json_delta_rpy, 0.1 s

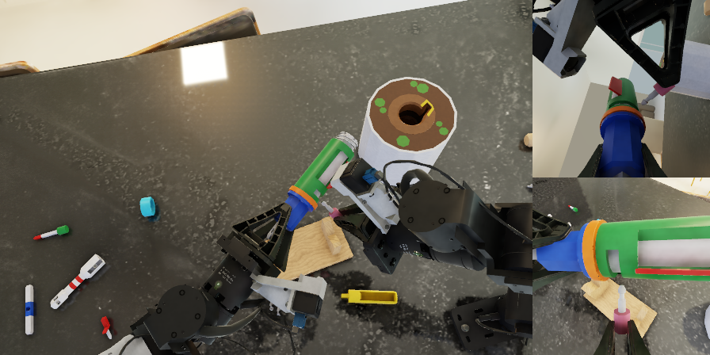R 177 -93 227, 52 61 -60, 69 -72 -12, 12. L 195 -15 252, 59 -80 8, -11 -18 -98, 30. Camera 5 8 844, 39 -2 -92, -24 -97 -8

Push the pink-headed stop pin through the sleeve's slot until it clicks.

{"right": {"position": {"x": 0.5, "y": 0.2, "z": 0.2}, "grip": 0.00}, "left": {"grip": 0.00}}
